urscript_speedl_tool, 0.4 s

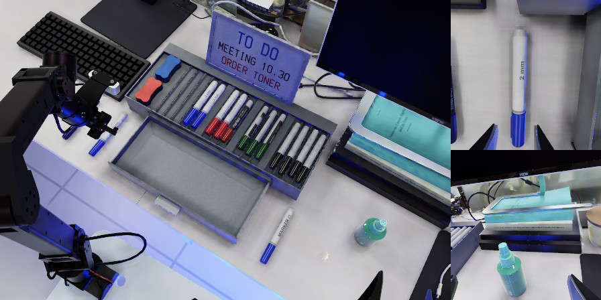R 305 702 79, 30 8 95, 94 17 -31, 88. L -297 794 445, 12 97 22, 87 1 -50, 29. Camera 867, 0 90 43, 100 0 0

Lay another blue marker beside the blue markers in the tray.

speedl(in_tool([0.000, 0.000, 0.000, 0.00, 0.00, 0.00]), a=5) # right
rq_move(0) # right
speedl(in_tool([-0.007, -0.005, 0.001, 0.00, 0.00, 0.00]), a=5) # left
rq_move(171) # left
